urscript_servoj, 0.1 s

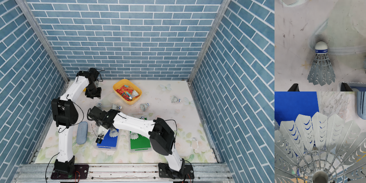R joints 66 116 100 -46 15 -104, 249 125 133, 42 29 -86, 17 91 39, 18. L joints -10 131 126 -80 -1 -11, 457 225 115, 10 0 -99, 1 -100 0, 48. Camera -121 -67 881, 64 -1 -77, 0 -100 1
servoj([1.1445, 2.0205, 1.7398, -0.8106, 0.2657, -1.8202]) # right
rq_move(206) # right
servoj([-0.1789, 2.2869, 2.2027, -1.3898, -0.0106, -0.1962]) # left
rq_move(122) # left

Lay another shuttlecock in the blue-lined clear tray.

servoj([1.1416, 2.0223, 1.7346, -0.8041, 0.2648, -1.8151]) # right
rq_move(209) # right
servoj([-0.1806, 2.3004, 2.2057, -1.3909, -0.0188, -0.1969]) # left
rq_move(123) # left
